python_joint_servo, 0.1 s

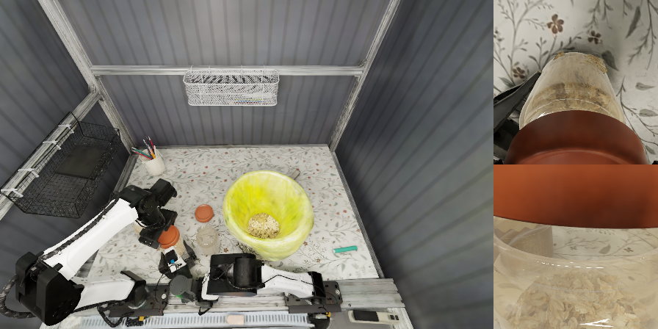R joints 88 146 71 70 60 3, 157 209 41, 88 47 -6, 48 -88 2, 83. L joints -27 72 61 -78 0 -96, 176 220 143, 0 0 -100, 94 -35 0, 84. Camera -130 -71 883, 65 -1 -76, -2 -100 0
right.servo_j([1.541, 2.541, 1.237, 1.215, 1.048, 0.049])
right.gripper.move(0.083)
left.servo_j([-0.465, 1.265, 1.071, -1.360, -0.004, -1.673])
left.gripper.move(0.084)

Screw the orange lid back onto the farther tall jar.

right.servo_j([1.541, 2.542, 1.238, 1.215, 1.048, 0.048])
right.gripper.move(0.071)
left.servo_j([-0.477, 1.252, 1.042, -1.343, -0.004, -1.683])
left.gripper.move(0.070)
